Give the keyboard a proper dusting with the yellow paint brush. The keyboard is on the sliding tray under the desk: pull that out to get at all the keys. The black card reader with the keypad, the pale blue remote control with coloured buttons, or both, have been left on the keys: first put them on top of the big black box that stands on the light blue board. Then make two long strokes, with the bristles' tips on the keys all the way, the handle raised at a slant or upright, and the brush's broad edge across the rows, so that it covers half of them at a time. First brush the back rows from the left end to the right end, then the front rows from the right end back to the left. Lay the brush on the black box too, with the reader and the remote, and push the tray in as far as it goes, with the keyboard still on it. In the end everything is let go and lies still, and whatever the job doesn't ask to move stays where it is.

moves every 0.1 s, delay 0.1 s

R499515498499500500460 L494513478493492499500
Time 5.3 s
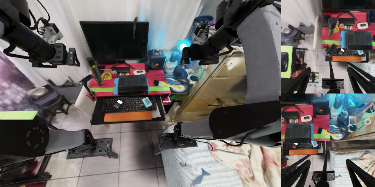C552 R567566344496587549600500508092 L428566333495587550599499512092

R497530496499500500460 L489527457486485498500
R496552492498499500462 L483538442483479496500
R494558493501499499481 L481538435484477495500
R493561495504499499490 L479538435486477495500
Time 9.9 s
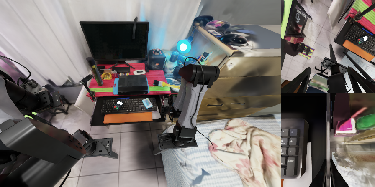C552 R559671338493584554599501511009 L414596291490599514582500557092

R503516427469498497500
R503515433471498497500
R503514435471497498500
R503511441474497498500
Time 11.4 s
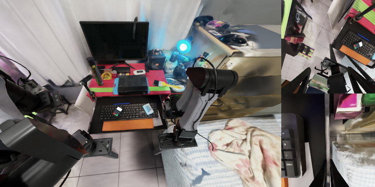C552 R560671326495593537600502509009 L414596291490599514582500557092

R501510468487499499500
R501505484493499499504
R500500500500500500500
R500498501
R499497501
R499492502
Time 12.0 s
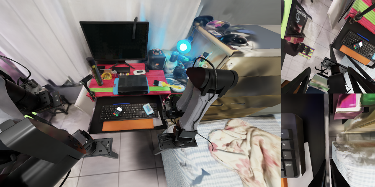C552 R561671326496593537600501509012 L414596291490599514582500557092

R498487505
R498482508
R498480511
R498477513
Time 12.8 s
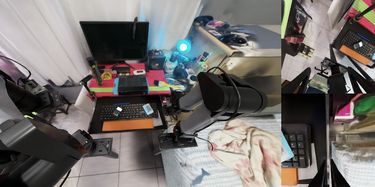C552 R560661326496594533600501510012 L414596291490599514582500557092

R498475496496502500500
R484462513507497500500
R471450524514492501500
R455449527519486503540
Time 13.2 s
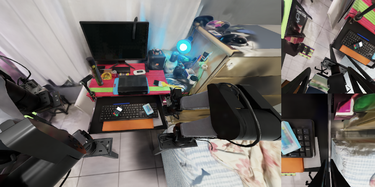C552 R557655324496595532599500513012 L414596291490599514582500557092

R447455525519484505540
R441472514514482505540
R438482509511482505532
R444492515512486505522
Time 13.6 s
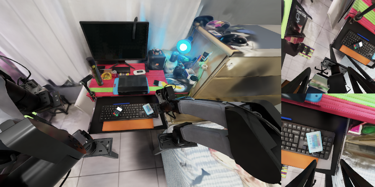C552 R540646327485589542593499536069 L414596291490599514582500557092

R452500522513490506506
R468501527513497506500
R479500527512500507500
R486496524511502507500
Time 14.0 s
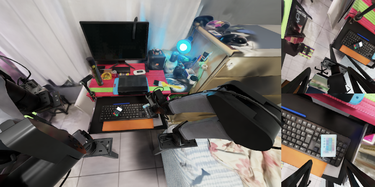C552 R529652327479588543587497548083 L414596291490599514582500557092

R488494521510501506500
R490492518508501506500
R491491516507501505500
R492491513506501504500
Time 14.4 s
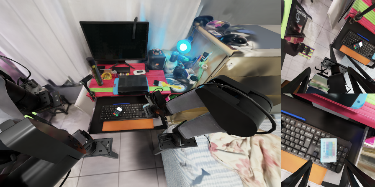C552 R527653329477586546588497548083 L414596291490599514582500557092

R493492512505501504500
R494492510505501504500
R494492510504501503500
R494492509504501503500
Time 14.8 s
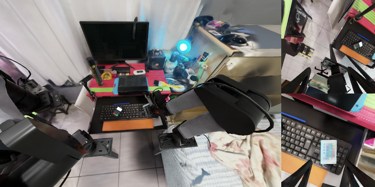C552 R527652330477585547588497548083 L414596291490599514582500557092

R494492509504501503500
R495493508503500503500
R496494506502500502500
R497495505
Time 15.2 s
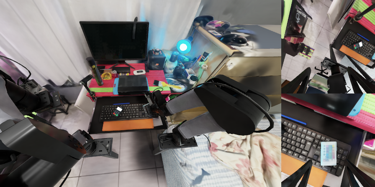C552 R526652331476584549588498547083 L414596291490599514582500557092

R497496504
R497496504
R498497503
R498498502
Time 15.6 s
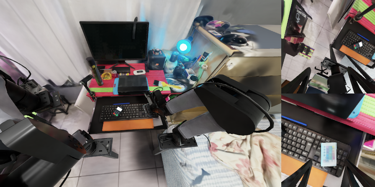C552 R526651332476583550588498547083 L414596291490599514582500557092

hold
hold
hold
hold
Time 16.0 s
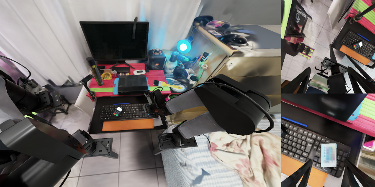C552 R526651332475583550588498547083 L414596291490599514582500557092

R500509502
R499517504
R499527506
R498530507501500500500
R498523509
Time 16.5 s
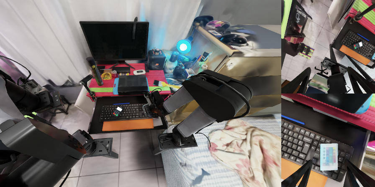C552 R525657333477585548588498547083 L414596291490599514582500557092

R497515510504500502500
R497508509504500502500
R498506506503500502500
R499505503
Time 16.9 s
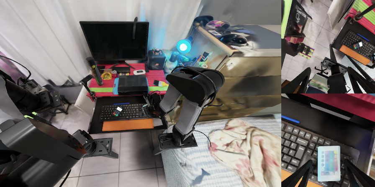C552 R525662335476584550589498546083 L414596291490599514582500557092

R501505501
R502504500
R502505498
R502505497
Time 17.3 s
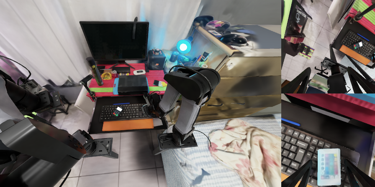C552 R524662336475582552589498546083 L414596291490599514582500557092

R502506496
R502505496
R502503497
R502502498
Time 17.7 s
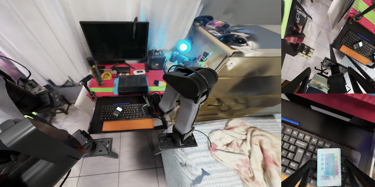C552 R524663336476582551589498546083 L414596291490599514582500557092

R502501498
R501502497
R501502497
R501501497
R501501497
R501501497
R501501498
R501501498
R501501498
R501501498
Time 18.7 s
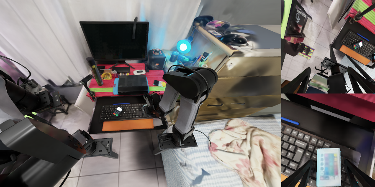C552 R524663336475582551589498546083 L414596291490599514582500557092

hold
hold
hold
hold
R503501497499500498460
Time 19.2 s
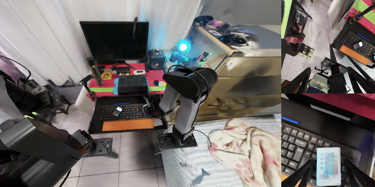C552 R525663335476583551589498546083 L414596291490599514582500557092

R506503494497501496460
R511507487493501494480
R516511480489501491488
R528506460485503487488
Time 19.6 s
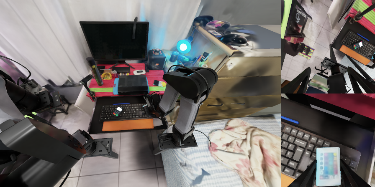C552 R525664335476583550589498546056 L414596291490599514582500557092

R539500442481504483488
R534480448484505485490
R521462467490505489490
R509446485496506493490
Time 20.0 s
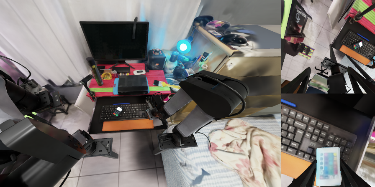C552 R531657323483589542588495546056 L414596291490599514582500557092

R505440492497506494490
R500434500498507496490
R496431506499508497490
R493438519497510497490
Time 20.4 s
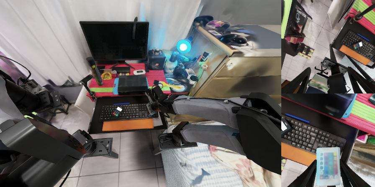C552 R526635327482587545589496544056 L414596291490599514582500557092

R491445529497511497490
R487458538495509499490
R483466542494506501490
R485475550495506501490
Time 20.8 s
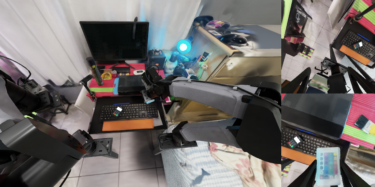C552 R520621337483588545591497540056 L414596291490599514582500557092

R484480555496506501490
R486488559496506500490
R487492561496505500490
R487493561499505501490
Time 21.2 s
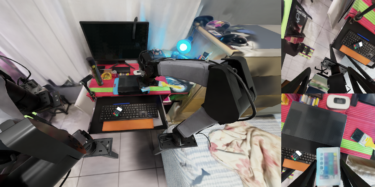C552 R513617356486589542594499534056 L414596291490599514582500557092

R486493560501504502490
R488497548503503502490
R490501540503502502490
R494508528502502501490
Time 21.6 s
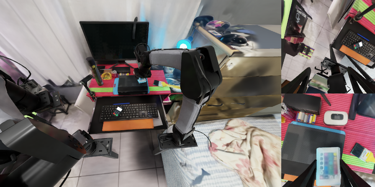C552 R509619375487590543596500529056 L414596291490599514582500557092

R495511526503501502490
R496509522504501502490
R496507519504501502490
R496503516504501502490
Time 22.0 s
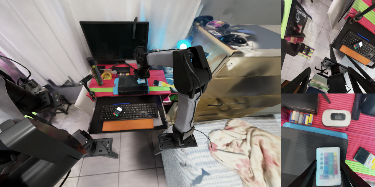C552 R508625379488590542596500529056 L414596291490599514582500557092

R497502513504501502490
R498501511503501502490
R499500509
R501501507
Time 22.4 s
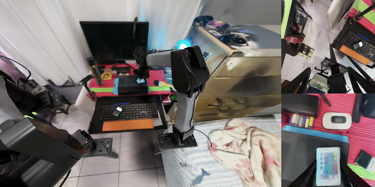C552 R507626381486589544596500529056 L414596291490599514582500557092

R501502505
R501502505
R501501504
R500500503
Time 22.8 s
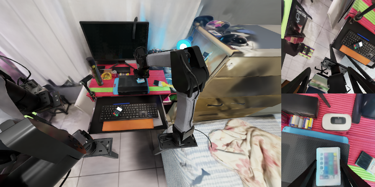C552 R507627382486589544596501528056 L414596291490599514582500557092

R500499502
R499498502
R499498501
R499498501
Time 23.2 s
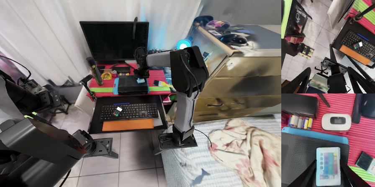C552 R507627382486588545596501528056 L414596291490599514582500557092

hold
R500498501
R499498501
R499498501
R499498501
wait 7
R500501499500500500524
